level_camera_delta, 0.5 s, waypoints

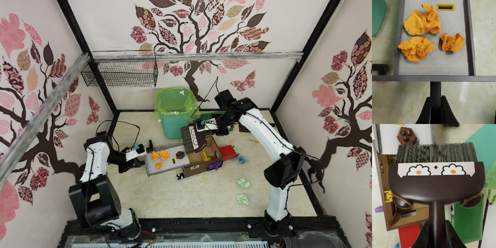R 109 648 496, -43 88 18, -20 -29 94, 22. L -238 736 373, 56 81 16, 28 0 -96, 12. Camera 889, -1 76 64, 100 1 0

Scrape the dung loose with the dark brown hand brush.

R500510500500500500478 L500500500500500500488
